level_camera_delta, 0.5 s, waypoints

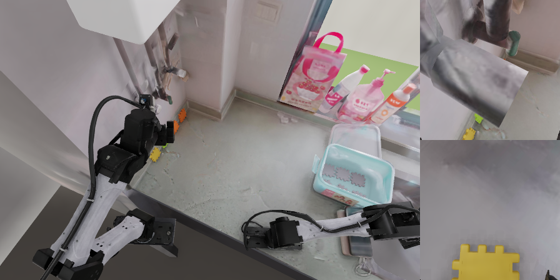R 812 1086 185, 52 84 15, 28 0 -96, 81. L -174 625 424, 3 55 84, 100 0 -4, 92. Camera 928, 0 86 50, 100 0 0

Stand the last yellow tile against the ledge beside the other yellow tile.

R499523501500500502501 L500500500
